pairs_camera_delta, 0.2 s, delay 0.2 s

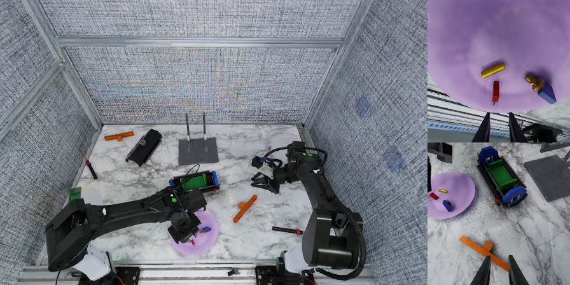R 154 147 816, -73 29 61, 24 -74 63, 22. L -82 344 787, 22 73 65, 77 -54 35, 20. Camera 887, 1 -65 -76

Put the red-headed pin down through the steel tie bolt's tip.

R: position x=+0 y=+0 z=+0 rotation rx=-0.1 ry=+0.0 rz=+0.0 grip=-1 | L: position x=+1 y=+4 z=+1 rotation rx=+0.5 ry=+5.1 rz=+6.8 grip=-6
